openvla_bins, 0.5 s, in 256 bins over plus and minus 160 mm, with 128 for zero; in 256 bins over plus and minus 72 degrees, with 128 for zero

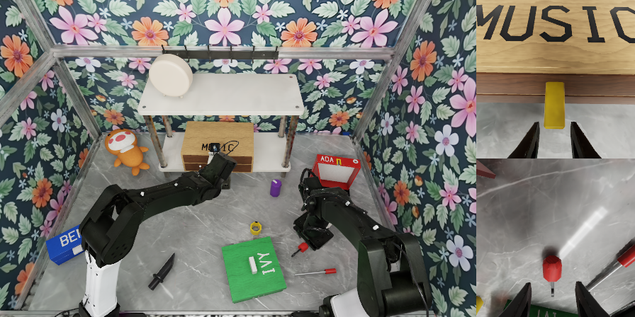R 218 260 863, -1 65 76, 59 62 -52, 45. L -73 52 964, 2 -17 98, 100 2 -2, 33. Camera 883, 1 -64 -76

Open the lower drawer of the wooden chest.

128 128 128 128 128 128 125 127 127 139 127 128 128 91
